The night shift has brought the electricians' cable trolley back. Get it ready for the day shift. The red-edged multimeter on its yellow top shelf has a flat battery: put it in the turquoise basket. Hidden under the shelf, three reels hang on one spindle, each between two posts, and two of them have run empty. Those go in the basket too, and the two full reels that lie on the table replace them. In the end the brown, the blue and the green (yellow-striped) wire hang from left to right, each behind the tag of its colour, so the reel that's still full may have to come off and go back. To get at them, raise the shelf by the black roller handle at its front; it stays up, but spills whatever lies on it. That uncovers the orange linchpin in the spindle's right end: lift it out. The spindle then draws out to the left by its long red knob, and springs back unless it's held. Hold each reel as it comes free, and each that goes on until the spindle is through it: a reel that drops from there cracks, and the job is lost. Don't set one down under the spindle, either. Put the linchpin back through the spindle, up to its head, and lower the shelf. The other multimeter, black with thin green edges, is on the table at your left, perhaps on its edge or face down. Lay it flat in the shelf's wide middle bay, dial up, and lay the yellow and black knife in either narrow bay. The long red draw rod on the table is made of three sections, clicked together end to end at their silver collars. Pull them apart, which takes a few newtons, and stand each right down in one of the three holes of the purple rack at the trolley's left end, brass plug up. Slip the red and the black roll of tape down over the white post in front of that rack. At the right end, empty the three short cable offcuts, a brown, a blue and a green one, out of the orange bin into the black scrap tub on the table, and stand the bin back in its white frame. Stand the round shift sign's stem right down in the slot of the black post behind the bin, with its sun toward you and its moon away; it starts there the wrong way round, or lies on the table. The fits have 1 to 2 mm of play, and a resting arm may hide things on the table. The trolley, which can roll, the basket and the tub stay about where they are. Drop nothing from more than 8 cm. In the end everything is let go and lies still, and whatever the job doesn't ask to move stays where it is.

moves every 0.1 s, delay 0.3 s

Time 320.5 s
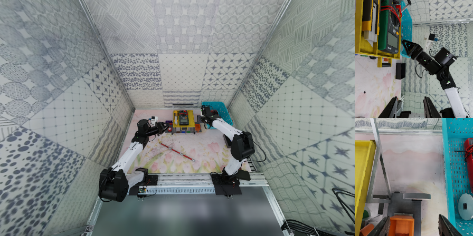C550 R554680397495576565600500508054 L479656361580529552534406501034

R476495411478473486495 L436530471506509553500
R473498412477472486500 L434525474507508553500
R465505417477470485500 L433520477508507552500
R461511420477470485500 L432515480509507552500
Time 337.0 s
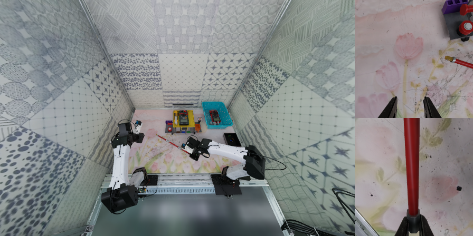C550 R526701324476596516548497587013 L430670348511579561598500481034

R431424560535501548490
R437424554532501545490
R444426547529501541490
R458439532522500531490
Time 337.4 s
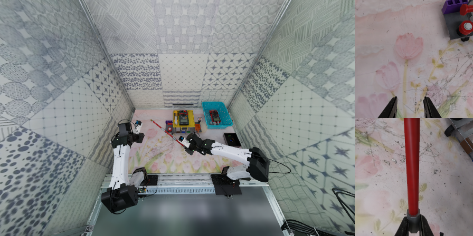C550 R511692338448576538551493585013 L430670348511579561598500481034

R471449520516499523490
R481457513512499517490
R486463509509499513490
R488468507508500511490
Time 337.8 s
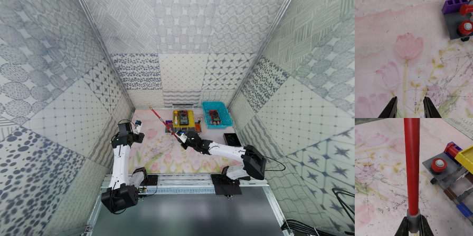C550 R500682348433554550555491583013 L430670348512579561598500481034

R489470506507500511490
R489472506507500510490
R491475505506500509490
R493480504504500507490
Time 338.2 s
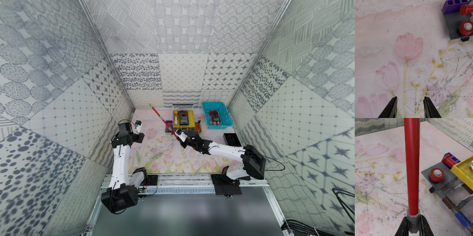C550 R499680349430550552555490583013 L430670348512579561598500481034

R496485503503500505490
R497490502501500503490
R498492501
R499494500
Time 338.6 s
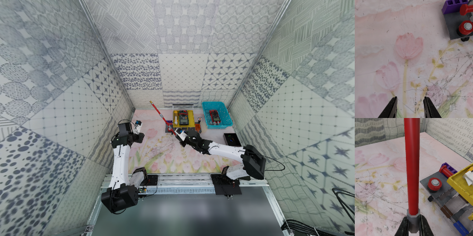C550 R497675350427543554555490583013 L430670348512579561598500481034

R500496500
hold
hold
hold
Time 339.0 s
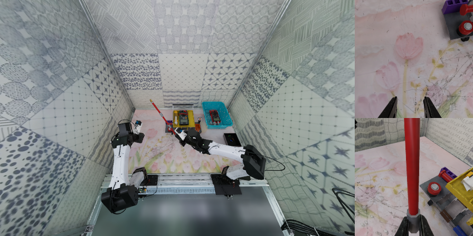C550 R496674350427541554555490583013 L430670348512579561598500481034

L510488496502506495500
L521476494503512489500
L537456488505522481500
R500502499 L550444484506529475500
R500502499 L560440478505536470500
L567441473505539468500
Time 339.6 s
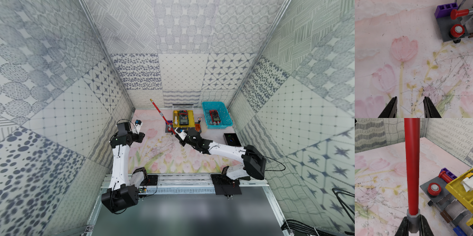C550 R496673350426541554555491583013 L434663348522575563596494473034

L565447474503536469500
L561452476503532471500
L552467488501523479500
L543480499500514486500
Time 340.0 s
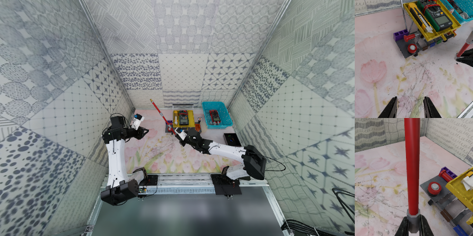C550 R496673350427542554555491583013 L448645346555561557581477446034

L526490503498506491500
L512495504498501494500
L502499503498499496500
L501501501498499497500
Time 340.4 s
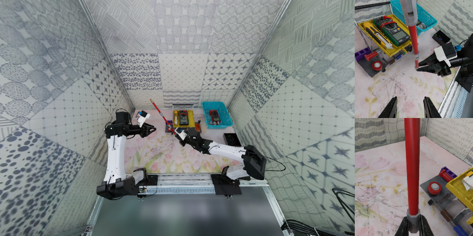C550 R496673350427542554555491583013 L463636343577547542560466428034

L502502500498500498500
L502502499
L502502498
L501502498
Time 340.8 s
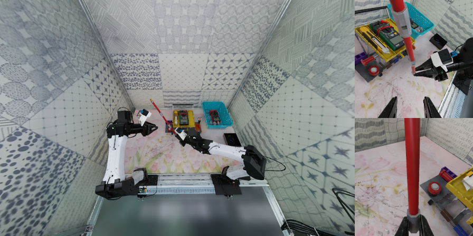C550 R496673350427542554555491583013 L465634344578545542560464428034

hold
hold
hold
hold
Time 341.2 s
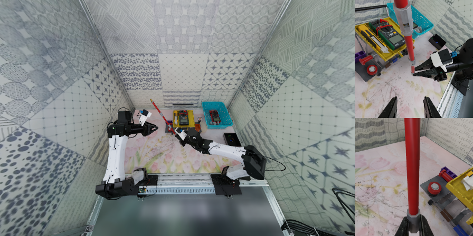C550 R496673350427542554555491583013 L465635344579545542559462429034

L509498509498501500500
L517497519495502499500
L524497527496502499500
L521498531497499500500
L515498527500496502500
L511495524502495502500
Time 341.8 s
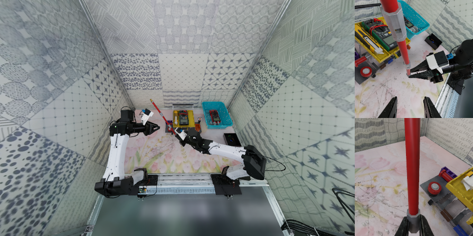C550 R496673350427542554555491583014 L471635346582544535554457428034

L509494522503495502500
L507495521503496502500
L506496519502496502500
L506497518503496502500
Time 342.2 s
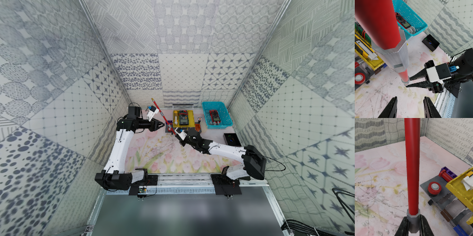C550 R497673350427542554556492582014 L476635351583545534554455429034

R498501498502498499490 L505497516503497503500
R498501497502497499490 L506497516503497502500
R497501496502497499490 L506498516503498502500
R497501495502496498490 L507499516503498502500
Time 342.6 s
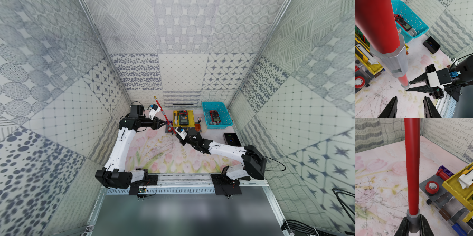C550 R497673351428542556558493581014 L479635354582545535555455429034

R496502495501496498490 L505499515502498502500
R496502495501496498490 L503499513502498503500
R496502495501496498490 L502500512502498503500
R497502495501496498490 L501500511502498503500
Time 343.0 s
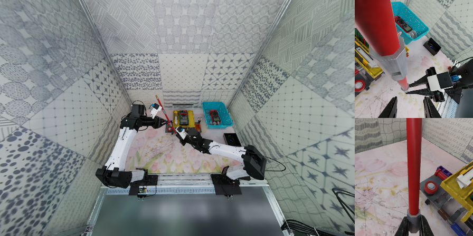C550 R498673352428541556559493580014 L480634355582545536555455429034

R497502495501496498490 L500500510502498503466
R497502495501496498490 L500500510502498502466
R497502495501496498490 L500501509502498502487
R497502495501497499490 L500501507
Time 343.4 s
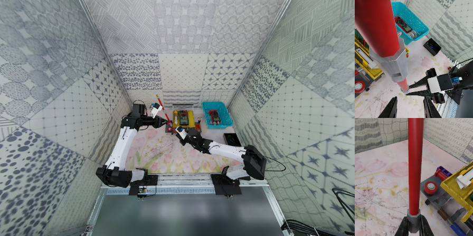C550 R498673352428541556559492581014 L481634356582545536555456429014

R497502495501497499490 L500500505
R497502496501497499490 L500500504
R497502496500497499490 L500499502
R497502496
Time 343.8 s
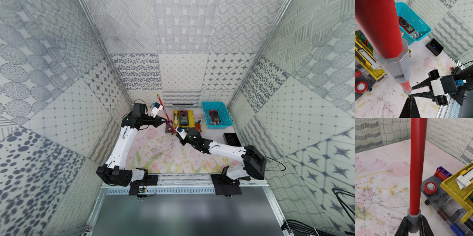C550 R498673352428541556559492581014 L481634358581546537557457430000

R498502496
R498502497
R498502497
R499502498
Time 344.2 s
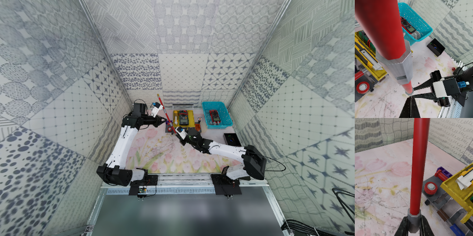C550 R497673352428541556558491581014 L481635358580546538557458430000

R499502498
R499502498
R500502499
R500502499
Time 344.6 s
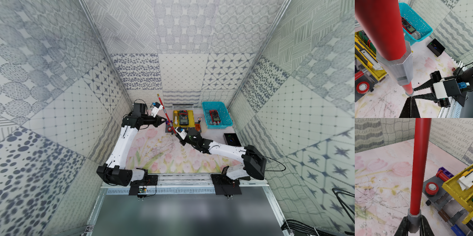C550 R497673351427541555557491582014 L481634358580546538557458430000

hold
R500502499
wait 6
L493500495
L487500491501499500500
L481500484502499500534
L477502477501499501534
R503502503 L476504471500501501522
R505501507498505501490 L478506470499501501500
R507501510498507501490 L481509470498502501500
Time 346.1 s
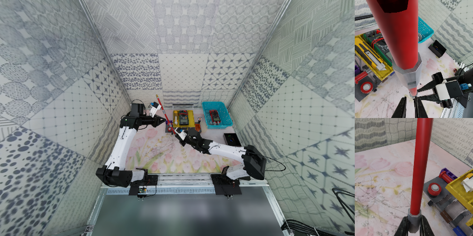C550 R496673349425541552553489584014 L476633357579545542559461430034

R509500513497509502490 L487509472496503500500
R509498514497510503490 L490508473496503500500
R508498514497510504490 L492508474496502499500
R507497513497509504490 L492507474496502499500
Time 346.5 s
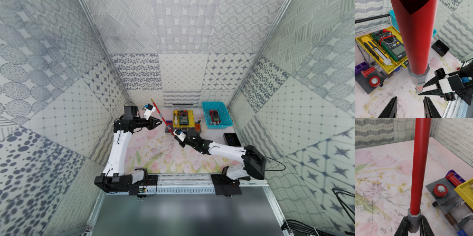C550 R495674347424543549548487587014 L470633353578544544561464429034

R506497510498508504490 L493506474496502499500
R505496509498506504490 L494506476496502499500
R503495506499504503490 L494506476495502499500
R501495504500502503490 L494505476495501499500
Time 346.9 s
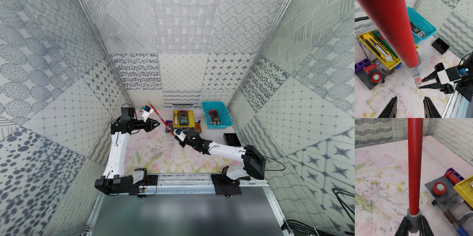C550 R495674348425543551551489585013 L467633350578544544560465428034

R499495501 L496504477495501499500
R499496500 L498503479496501498500
R499497500 L500502481496501498500
L500502482496501498500
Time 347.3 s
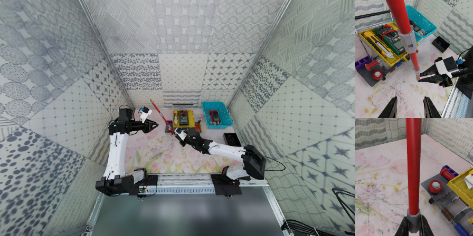C550 R496674350427543553555491583013 L465634349578545544560465428034

L501503483495501498500
L501503483495501498500
L501503485495501498500
L501504489496501498500
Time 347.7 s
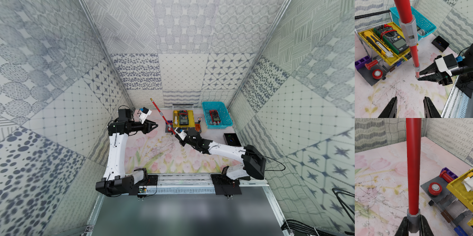C550 R496673350426541553555491583013 L465634348578545544560466428034

L501505494496500499500
L500504498
hold
hold
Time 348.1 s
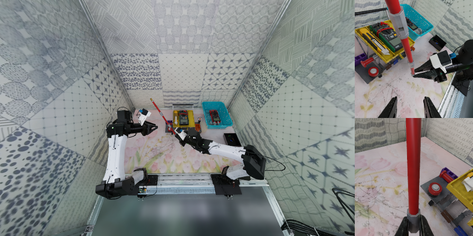C550 R496673350426541553555491583013 L465634344579544542559463428034

hold
hold
R507513496
R512525493
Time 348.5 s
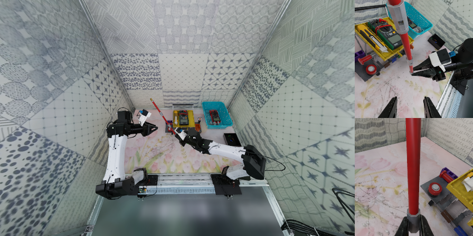C550 R496673350426541553555491583013 L465634343579545541559462429034

R517535490
R517533490
R509514494503500503490
R506508496504499505490
R504505497504499505490
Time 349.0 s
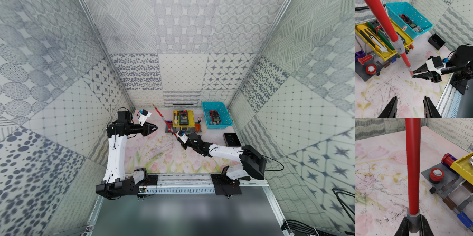C550 R502687347429547553555491583013 L465634343579545541559462429034

R506510496503499504490
R504511496502499503490
R502509497502499503490
R501509497501498502490
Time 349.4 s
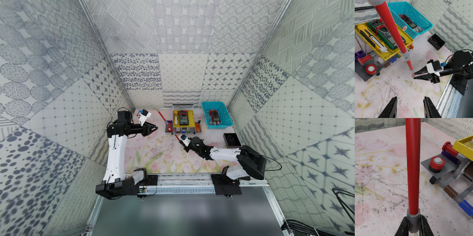C550 R506692345428544554556490582013 L465634344579545541559461429034

R501509497
R501509497
R501509497
R501510497
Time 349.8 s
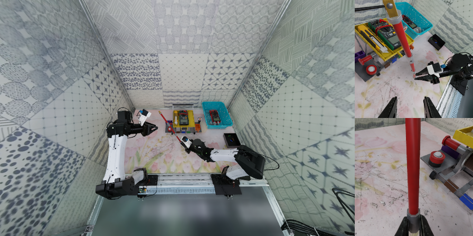C550 R508695344428543554556490582013 L465634344579545541559462429034

R501510497
R500509497
R499506497
R499504498
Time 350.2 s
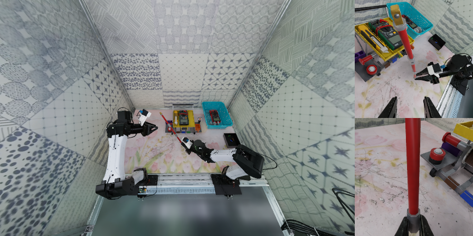C550 R509697344427542554556490582013 L465634344579545542559462429034

R498503498
R499504498
R499505498
R499505498
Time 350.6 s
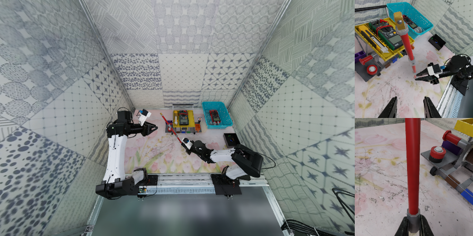C550 R509698344427541554556490582013 L465634344579545542559462429034

R499505498
R499503498
hold
hold
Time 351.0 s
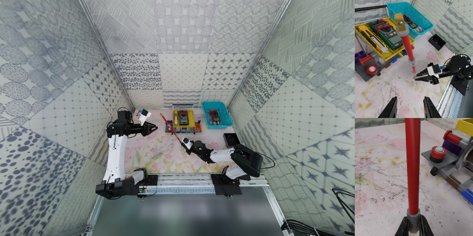C550 R509699343427542554555490583013 L465634344579545542559462429034

hold
L509501510496502497500
L517501520492504495500
L524501526493504495500
L524500525495502496500
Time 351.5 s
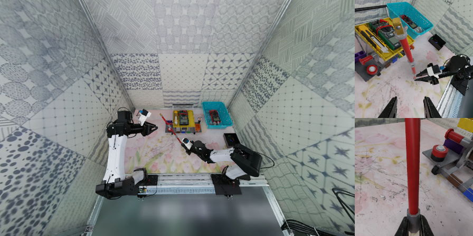C550 R509699343427542553555491583013 L465634344579545542559461429034

L519498518
L515495515
L513496515
L511498513
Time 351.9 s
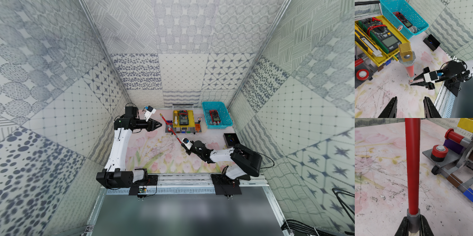C550 R509699343427542553555491583013 L473636351583545534554453430034

L509498512
L507498510
L507498509
L507498508
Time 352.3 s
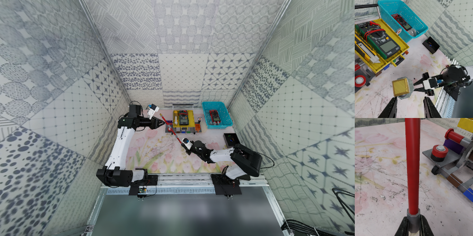C550 R509699343427542553555491583013 L476635354583544534554453430034

L507498508
L507498508
L505499506
L503499505
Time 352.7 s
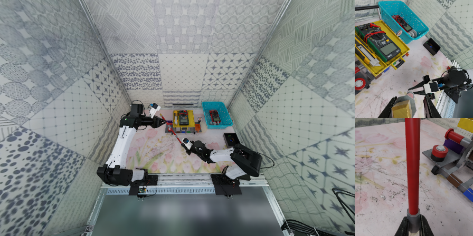C550 R509699343427542553555491583014 L479635357583544535554453431034

L502499503
L501499502
L501499502501500500466
L501499502501500500466
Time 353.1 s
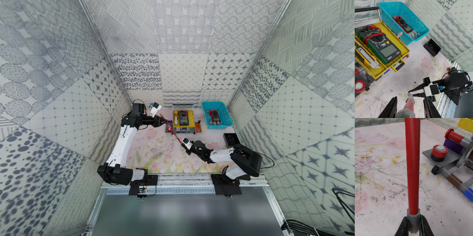C550 R509699343427542553555491583014 L480635358583544535555453431034

L501500501501500500487
L501499501501500500491
L501500500501500500491
L500500500500500500491
